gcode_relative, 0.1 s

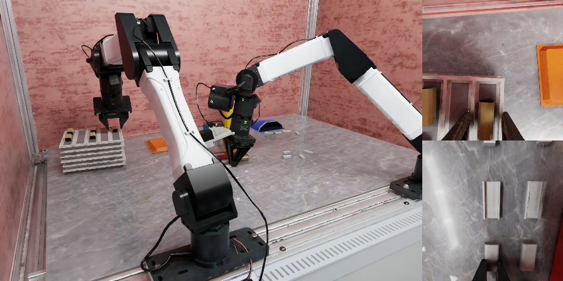R 331 65 16, 2 17 -99, 99 -16 0, 13. L 563 354 104, 49 -5 -87, -11 -99 -1, 37. Camera -370 485 360, 85 -42 -32, -44 -90 0

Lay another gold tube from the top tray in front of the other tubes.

T1 G91 G1 X0.8 Y-0.4 Z2.2 A0.0 B-0.2 C0.1 S8.9
T2 G91 G1 X0.0 Y0.0 Z0.0 A0.0 B0.0 C0.0 S38.0
